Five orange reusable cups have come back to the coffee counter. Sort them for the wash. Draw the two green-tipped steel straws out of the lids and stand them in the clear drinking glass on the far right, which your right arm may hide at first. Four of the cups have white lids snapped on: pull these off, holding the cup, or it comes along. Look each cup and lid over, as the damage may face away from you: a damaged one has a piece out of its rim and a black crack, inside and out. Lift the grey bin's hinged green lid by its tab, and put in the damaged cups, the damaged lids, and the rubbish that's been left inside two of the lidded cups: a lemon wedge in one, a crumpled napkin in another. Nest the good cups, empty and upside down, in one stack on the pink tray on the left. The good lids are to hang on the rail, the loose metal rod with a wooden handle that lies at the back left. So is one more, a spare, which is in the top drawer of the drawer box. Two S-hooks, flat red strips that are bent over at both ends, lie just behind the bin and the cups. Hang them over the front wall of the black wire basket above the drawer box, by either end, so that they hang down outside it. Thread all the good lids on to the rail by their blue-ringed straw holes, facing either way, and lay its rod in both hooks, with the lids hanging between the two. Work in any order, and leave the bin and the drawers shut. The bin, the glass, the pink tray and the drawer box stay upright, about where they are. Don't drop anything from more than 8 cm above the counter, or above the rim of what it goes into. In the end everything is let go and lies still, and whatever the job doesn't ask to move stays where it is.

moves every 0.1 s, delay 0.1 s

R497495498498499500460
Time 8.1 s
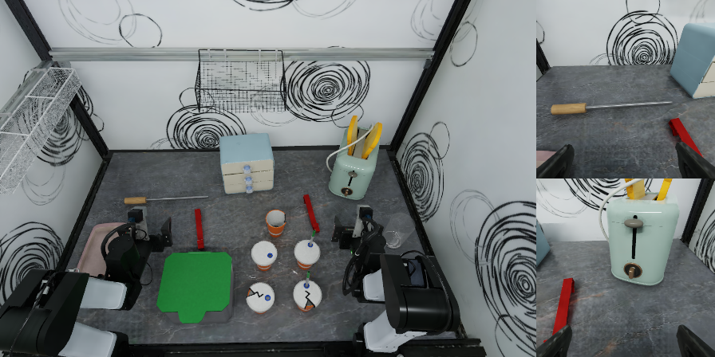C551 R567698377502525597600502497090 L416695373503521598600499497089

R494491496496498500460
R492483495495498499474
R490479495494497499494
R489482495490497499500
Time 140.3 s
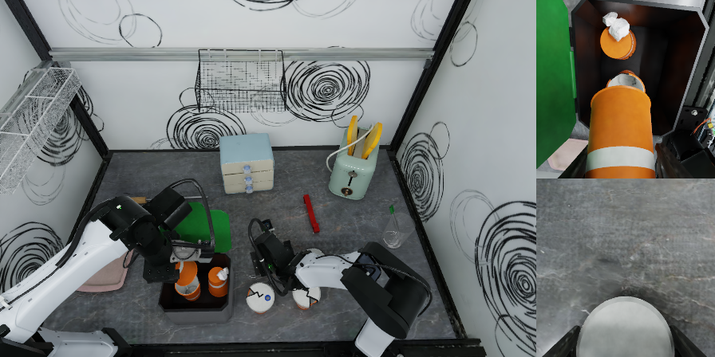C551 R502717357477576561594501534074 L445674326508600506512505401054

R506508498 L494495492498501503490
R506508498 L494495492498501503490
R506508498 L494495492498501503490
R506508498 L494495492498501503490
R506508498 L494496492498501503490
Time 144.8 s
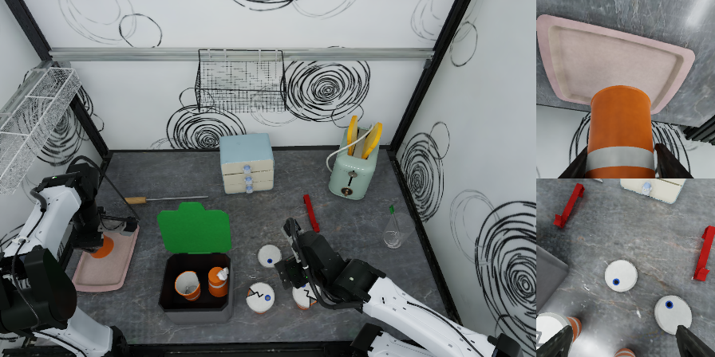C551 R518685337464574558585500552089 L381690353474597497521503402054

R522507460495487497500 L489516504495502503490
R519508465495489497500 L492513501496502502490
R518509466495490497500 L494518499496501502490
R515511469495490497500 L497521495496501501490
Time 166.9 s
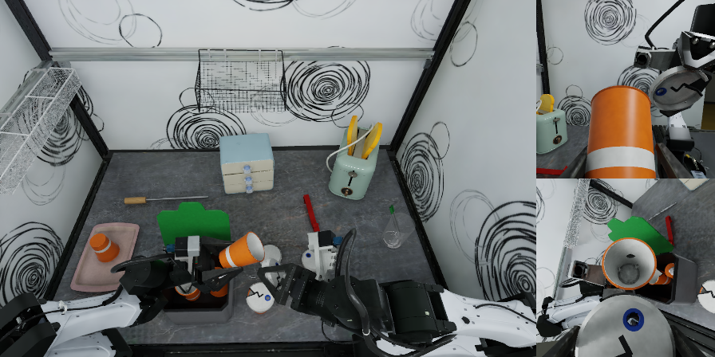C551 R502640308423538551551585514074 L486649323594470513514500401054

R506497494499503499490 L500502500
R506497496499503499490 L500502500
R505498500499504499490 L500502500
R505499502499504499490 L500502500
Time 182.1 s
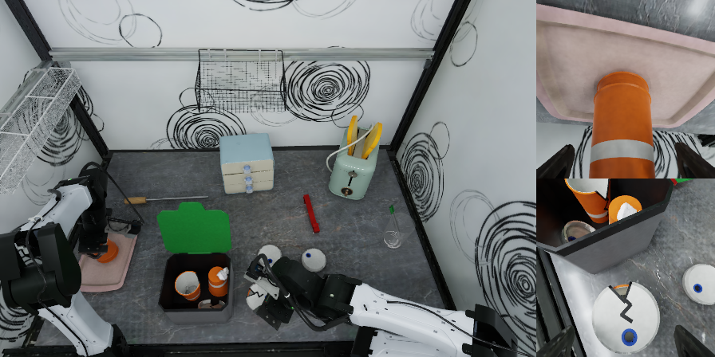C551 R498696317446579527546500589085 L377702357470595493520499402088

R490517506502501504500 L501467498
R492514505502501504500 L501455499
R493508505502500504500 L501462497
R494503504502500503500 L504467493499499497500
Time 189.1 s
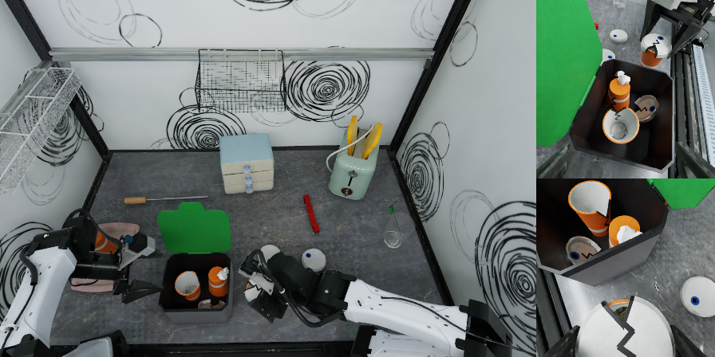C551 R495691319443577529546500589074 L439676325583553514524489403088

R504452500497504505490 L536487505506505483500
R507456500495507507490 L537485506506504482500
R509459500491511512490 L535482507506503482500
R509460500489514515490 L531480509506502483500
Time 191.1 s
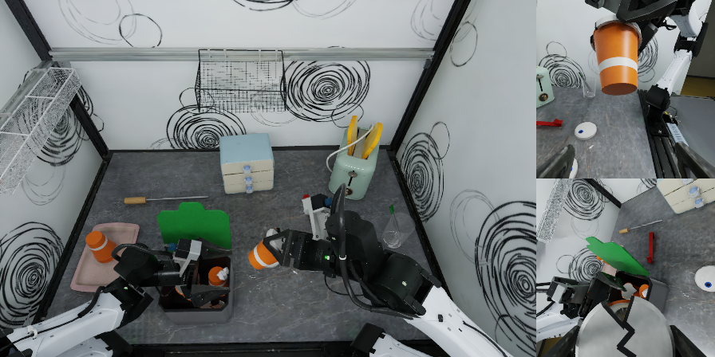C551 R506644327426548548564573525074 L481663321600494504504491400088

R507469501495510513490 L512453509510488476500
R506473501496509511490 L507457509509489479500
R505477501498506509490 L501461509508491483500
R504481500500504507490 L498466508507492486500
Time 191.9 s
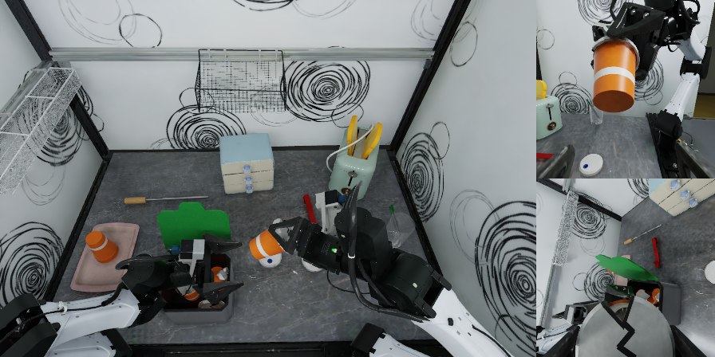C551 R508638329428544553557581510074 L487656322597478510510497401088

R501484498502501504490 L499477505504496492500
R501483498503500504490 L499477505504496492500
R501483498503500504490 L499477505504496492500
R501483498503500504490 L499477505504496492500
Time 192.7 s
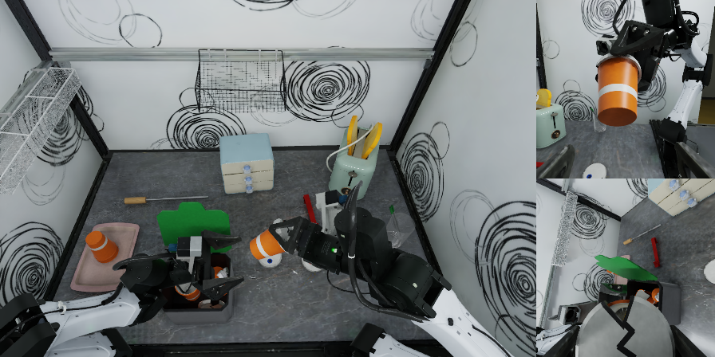C551 R508638329428544553557582510074 L486651323595473512512499401088

R501483498503500504490 L499497501
R501485498503500504490 L499498501
R500490498502500503490 L500498500
R500495499 L500498500
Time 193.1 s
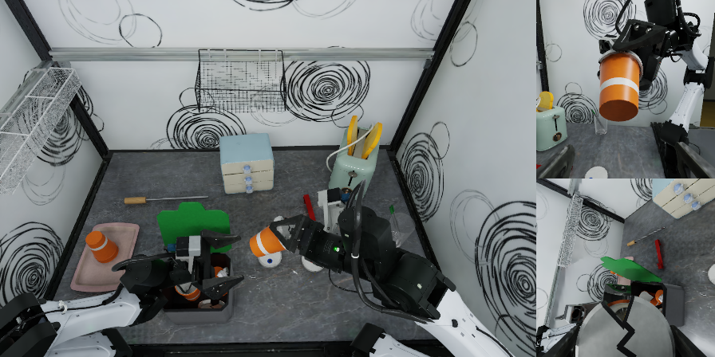C551 R509635328427542554555583511074 L486651324595471513513499401088

R500496499 L499498500
R500496500 L500498500
R499496499 L500498500
R499496499 L499498500
R500496500 L499498500
R500496500 L500498500
R500496500 L500498500
R499496499 L500498500
R500496500 L500498500
R500496500 L500498500
R491501498500499501490 L500498500
R483505495 L499498500
R474511494500498502490 L499498500
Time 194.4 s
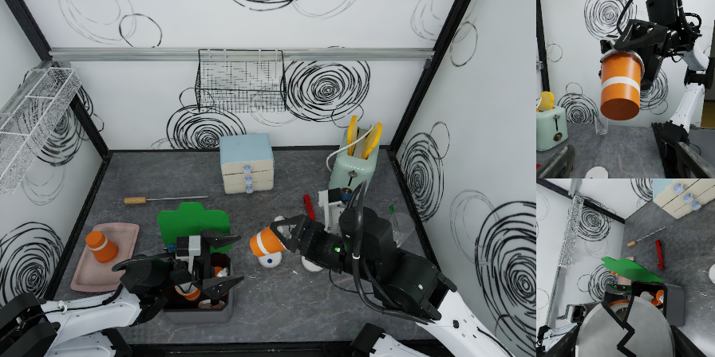C551 R508635328427541554555583511074 L486651324595471513513499401088

R472514497
R477517503499501501490
R480514505
R483510504501503502490
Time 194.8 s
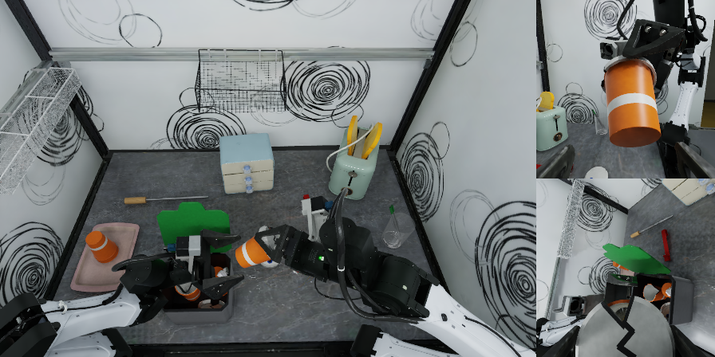C551 R500639325425542550555583512074 L486651324595471513514499401088

R484509502502502502490
R486508502502502502490
R489507504501503502490
R490508503
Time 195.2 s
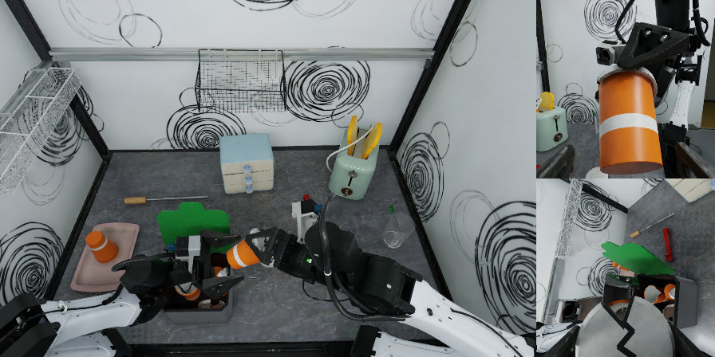C551 R496642325425542551554583512074 L486650324595471513514499401088

R490508502
R490509501
R489510501
R492509501
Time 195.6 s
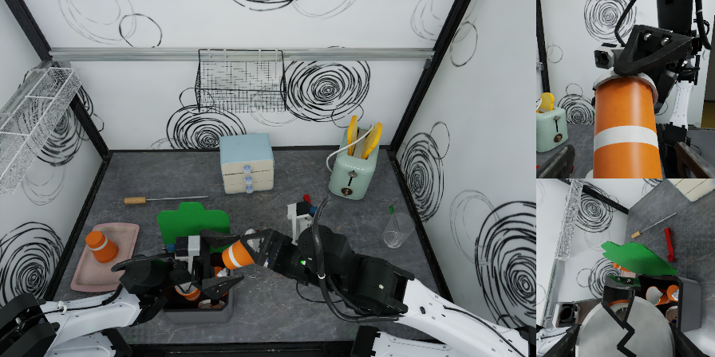C551 R494643325425541552554583512074 L486650324595471513514500401088

R494507502
R497505502
R497505501
R497506501
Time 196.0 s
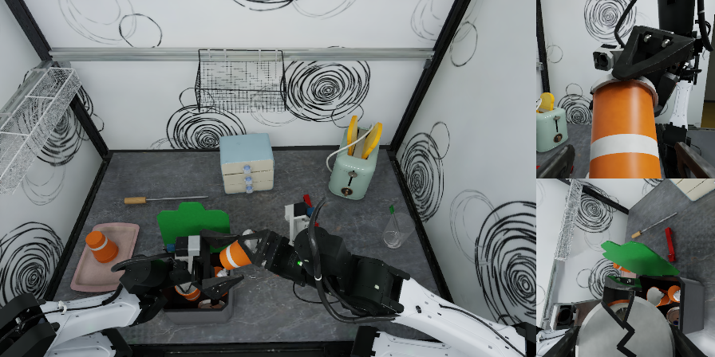C551 R493643325425541552553584512074 L486650324595471513513500401088

R497506501
R497506501
R497506501
R497506501
R498506500
R498504500
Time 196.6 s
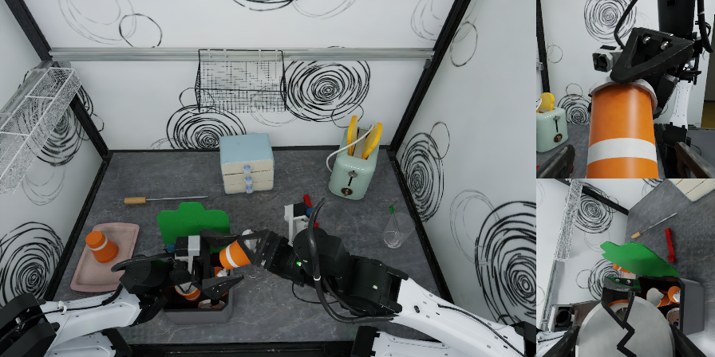C551 R492644325425541552554584512074 L486650324595471513513500401088

hold
hold
hold
hold
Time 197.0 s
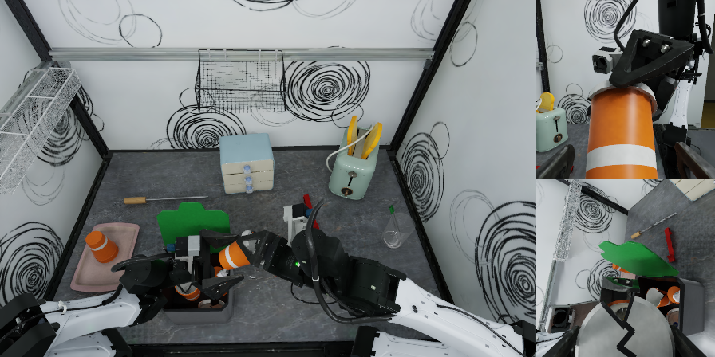C551 R492644326425540553553584512074 L486650324595471513513500401088

hold
L500500500500500500460
L500500500500500500460
L500500500500500500460
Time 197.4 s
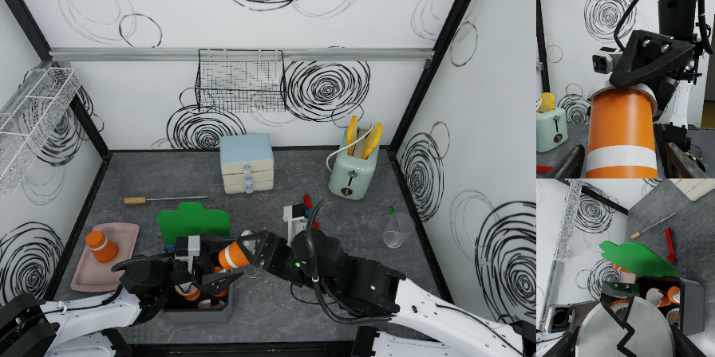C551 R492645325425540553553584512074 L486650324595471513513500401062

L500500500500500500476
L500500500500500500477
L500500500500500500477
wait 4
R507496501
R513492502
R519488501
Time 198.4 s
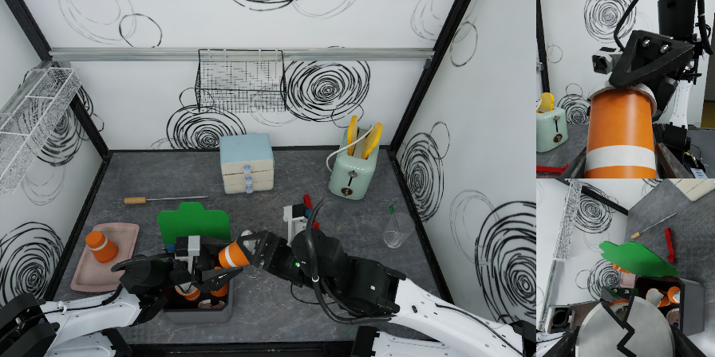C551 R492645326425540552553584512074 L486650324595471513513500401054

R525483501
R527483492
R523486481
R517494468500498497490
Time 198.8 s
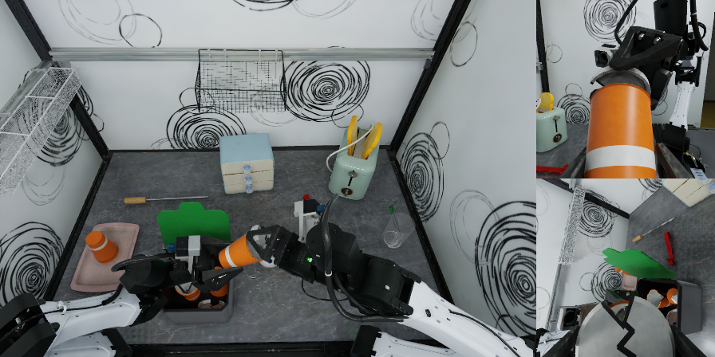C551 R497641326425538553551585511074 L486650324595471513513499401054

R515498466499500497490
R516499472499503497490
R518499481500505497490
R518498489500507498490
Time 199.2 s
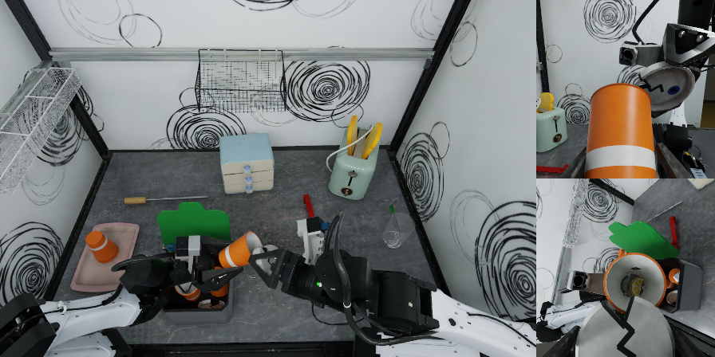C551 R498640313421539548551585515074 L486650324595471513513499401054

R517498493500507498490
R515497494500506498490
R514496496500506498490
R513495499500506499490
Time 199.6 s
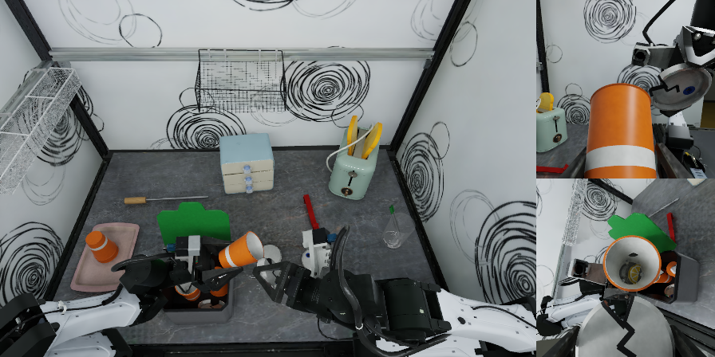C551 R500640308422539549552584514074 L486650324595471513513500401054

R512497499500505498490
R511499499501505498490
R511498497501504498490
R510498499501503498490
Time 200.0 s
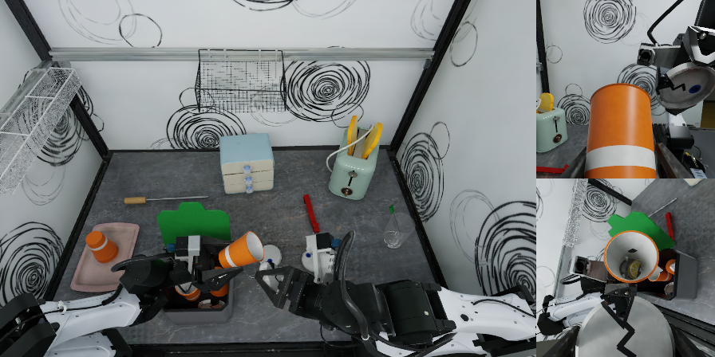C551 R501640305423539550551585513074 L486650324595471513513500401054

R510498502501504498490
R509498505501504498490
R508497504501503498490
R508497504501502498490
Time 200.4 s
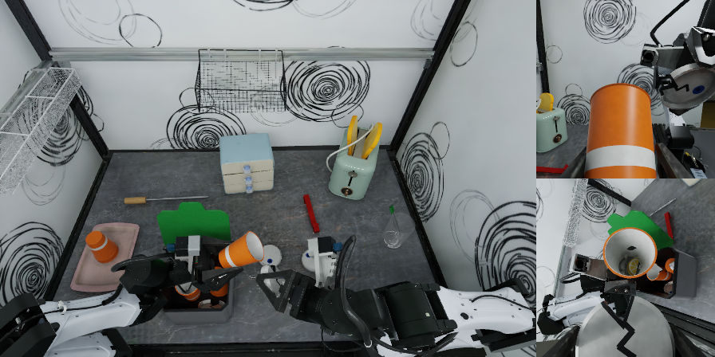C551 R502640305423539551552585513074 L486650324595471513513500401054

R508498504501502497490
R508498503501502497490
R508497503501502497490
R507497503
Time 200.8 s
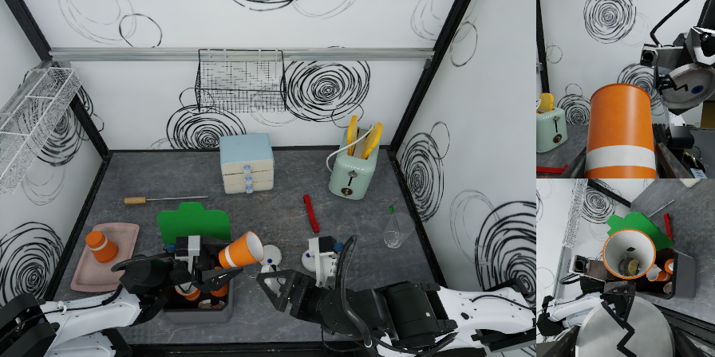C551 R502640305424539551552585512074 L486650324595471513513500401054

R506498503
R506499503
R507498503
R507498503
R507498503
R507498503
R506498503
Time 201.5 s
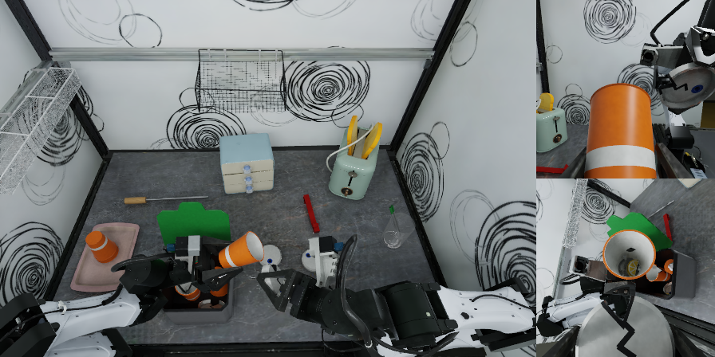C551 R502640305424539552552584512074 L486650324595471513513500401054

R505499503
R504500502
R503501502
R503501502
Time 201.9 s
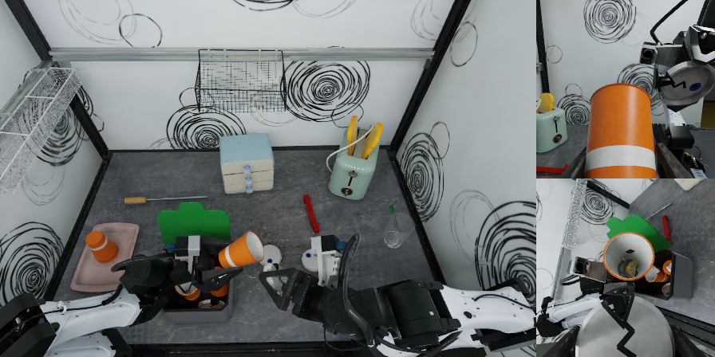C551 R503640305425540552553584512074 L486650324595471513513500401054

R502500501
R502500501
R502500501
R502500501
hold
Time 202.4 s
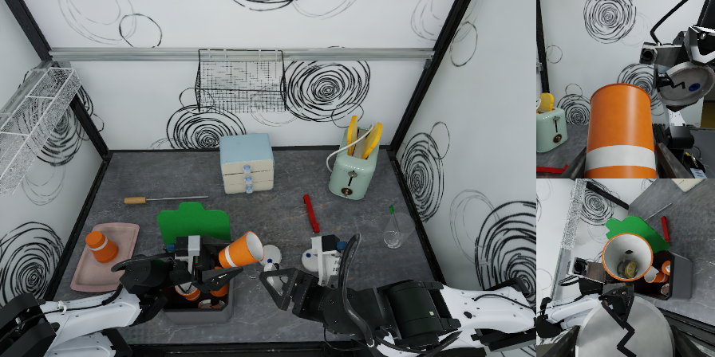C551 R504640305425540552553584512074 L486650324595471513513500401054

hold
hold
L495504500500500503490
L489506501500500506490
L482511501499500511490
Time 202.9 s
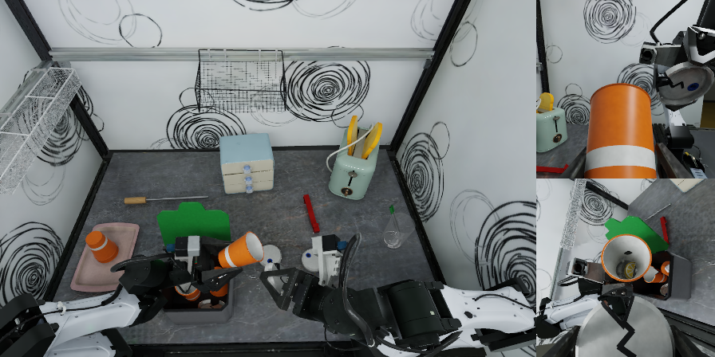C551 R504640305425540553554583512074 L486650323595471513513500401054

L478516501498501516490
L479524499496503520490
L481531499494504522490
L483533499492505523490
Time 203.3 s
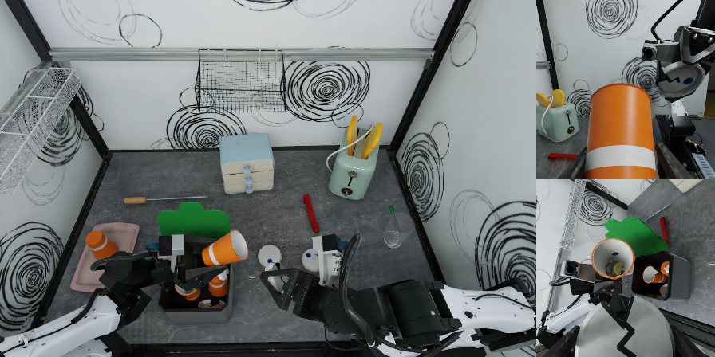C551 R504640305425541553554583512074 L477649324597479515517505401054

L483530498492505522490
L483522497493506519490
L483520495494506518490
L484520494494506517490
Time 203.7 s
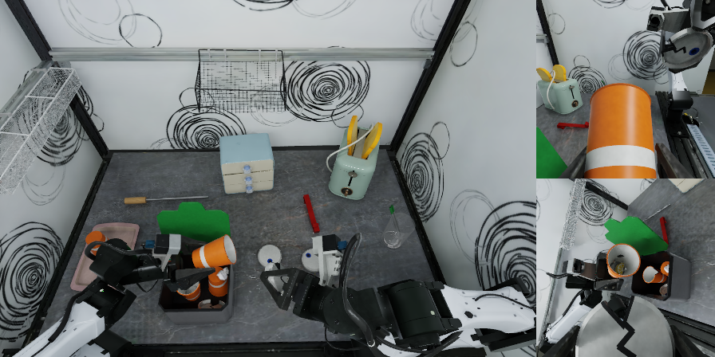C551 R504640305425541553554583512074 L470656325599498516517503401054

L485518493494506516490
L485516491494506515490
L484515491495506514490
L484514490495505514490
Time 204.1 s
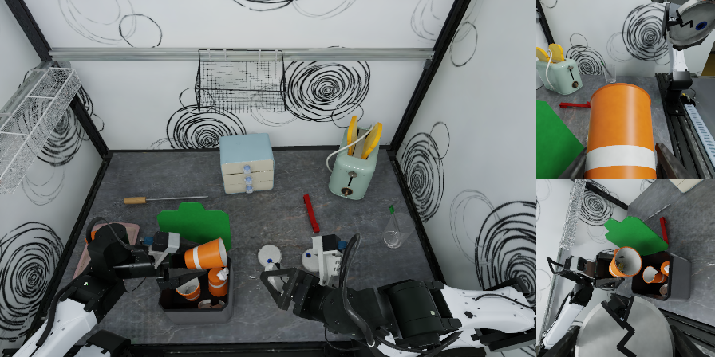C551 R504640305425541553554583512074 L465659326598513516515503401054

L484514489495505514490
L484514488494505515490
L482513488494505515490
L480513488494505518490
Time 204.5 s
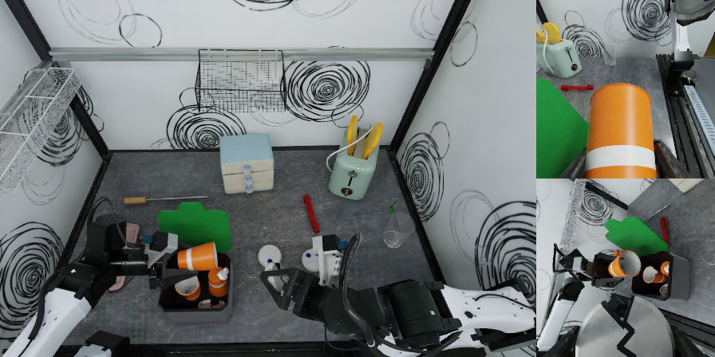C551 R504640305425541553554583512074 L460663326595528515514504401054

L477515488493504521490
L477514486493504525490
L478515484492504527490
L479513484492503528490
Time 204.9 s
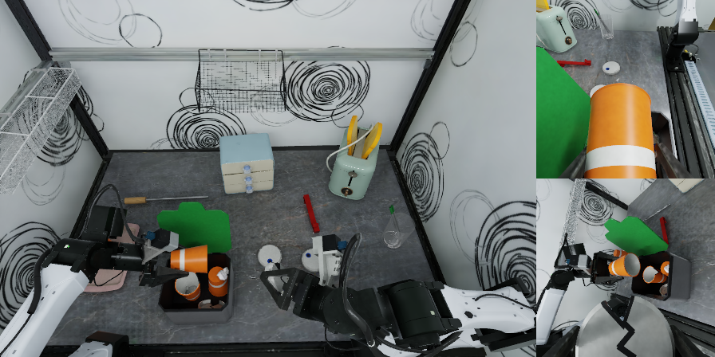C551 R504640305425541553554583512074 L454666327587548512512502401054

L480512485492502528490
L485510487492502520490
L487509488492501521490
L487508489493500521490
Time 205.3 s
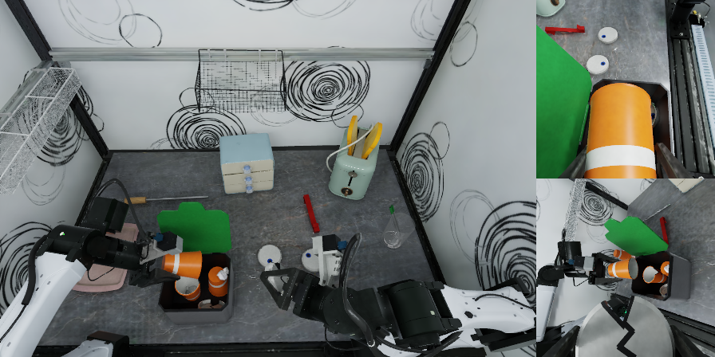C551 R504640305425541553554583512074 L449669326572569510511503401054

L490504490494500517490
L489504492494498519490
L489505493493497523490
L490505494492497526490
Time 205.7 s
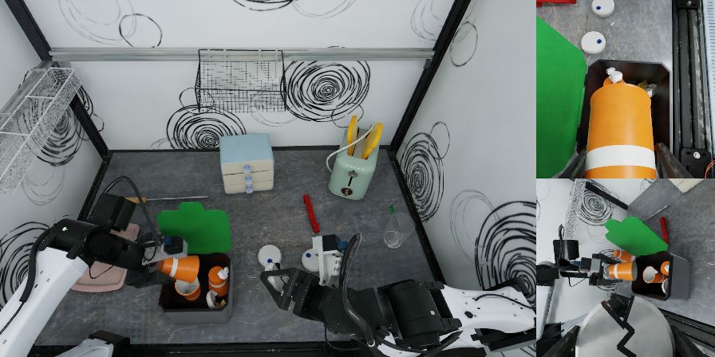C551 R504640305425541553554583512074 L447671325558581508509504400054

L489505495493496528490
L488506494493495529490
L488505493494494530490
L487504494495494529490
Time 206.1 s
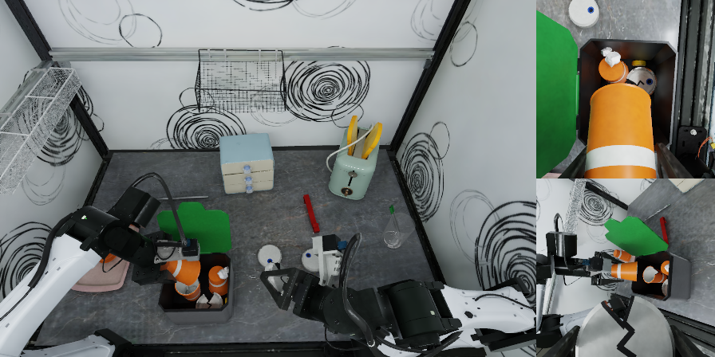C551 R504640305425541553554583512074 L447672325535593506506504400054

L486503495495493528490
L485502495496493523490
L486500494496494518490
L487499493496495512490
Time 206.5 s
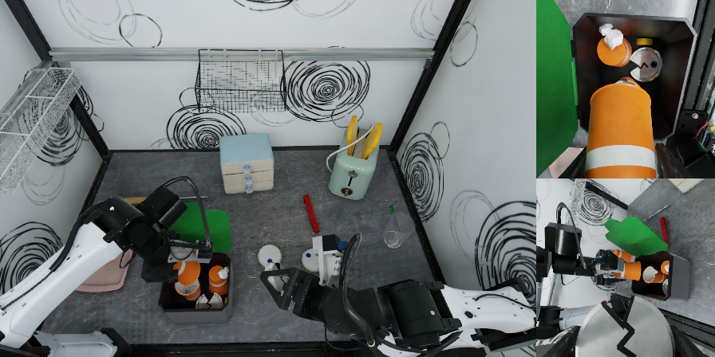C551 R504640305425541553554583512074 L446674326513599506508505400053

L490497492496497508490
L492498492496498505490
L494498492496498504490
L495498492496499503490
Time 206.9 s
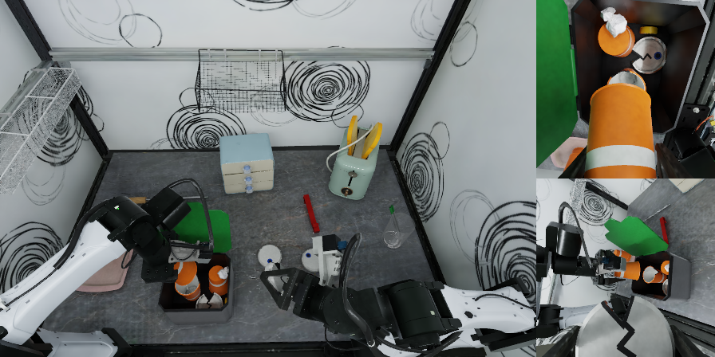C551 R504640305425541553554583512074 L445674326507599507510506401053

L495498492496499503490
L495498492496499503490
L495497492496499503490
L495498492496499503490
L496498492496499503490
L496498491495499503490
L496498491495499503490
L496497492495499503490
R496503502500499498490 L489497492496499503490
R492506504501498496490 L482497492498498504490
R486511505502496493490 L471496491499497505490
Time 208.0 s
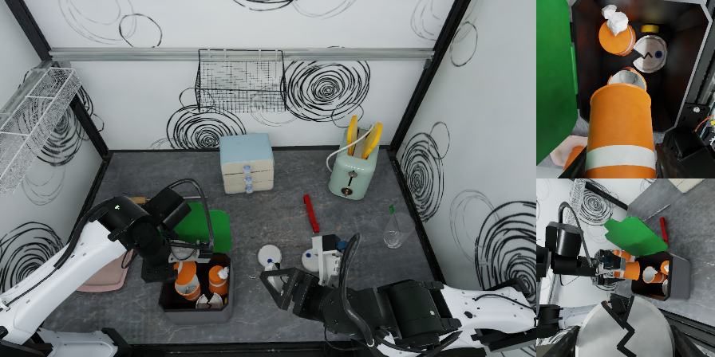C551 R504640306426541553555583512074 L444674326506600507511507401053

R481513504503493491490 L461495490501496506490
R475517504504491489490 L452496488501495508490
R472520505505489487490 L449497486501496509490
R475518503504489489490 L456499487500497509490
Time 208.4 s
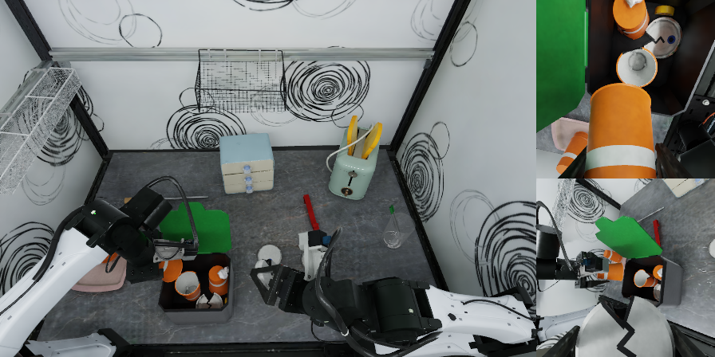C551 R499644309430547554563576516074 L434672327504599514518513403053

R474518503504489488490 L456499488500498509490
R472519503505488487490 L455499489500498509490
R473517504505489488490 L454499490500498509490
R471516506505489487490 L454499492499499509490
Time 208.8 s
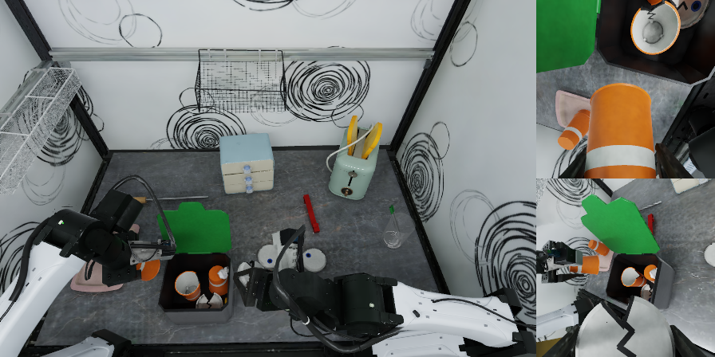C551 R491653312435557551574563524074 L421670326497598521524521405053

R470514507506488488490 L454499495498501509490
R472511507505490489490 L461501496496502508490
R473513507505490489490 L464501503495503508490
R473513507505490489490 L465501510495504508490
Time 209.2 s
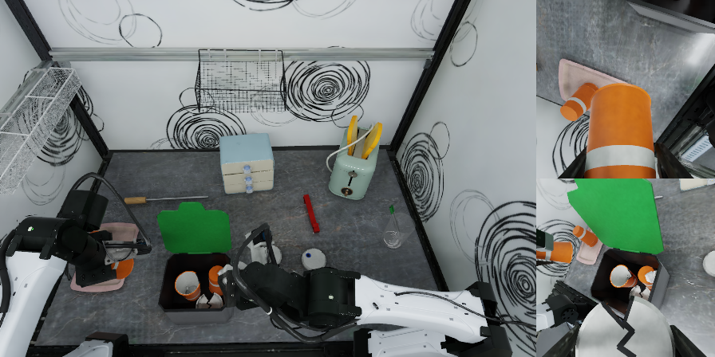C551 R483659315441565549581548534074 L406669326488597522527525407053

R474513508505490489490 L465500514494503507490
R473515508506490488490 L467497521494504507490
R473516509506490487490 L469495528493505507490
R474515509506491487490 L472495528493505507490
